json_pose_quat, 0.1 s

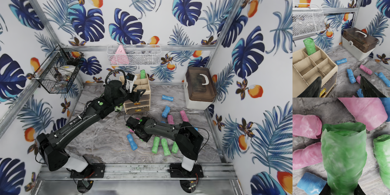R 201 -42 62, 18 -3 -98, -59 -81 -8, 26. L 364 -19 367, 70 -66 -28, -66 -75 11, 67. Camera -116 -58 886, 62 0 -78, 0 -100 0
{"right": {"position": [0.201, -0.042, 0.062], "rotation": [0.012, -0.946, 0.311, -0.091], "gripper": 0.026}, "left": {"position": [0.364, -0.019, 0.367], "rotation": [0.251, 0.759, -0.253, 0.545], "gripper": 0.067}}

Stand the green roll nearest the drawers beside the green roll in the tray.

{"right": {"position": [0.224, -0.046, 0.093], "rotation": [0.077, -0.953, 0.222, -0.189], "gripper": 0.000}, "left": {"position": [0.327, -0.018, 0.373], "rotation": [0.265, 0.755, -0.237, 0.551], "gripper": 0.068}}
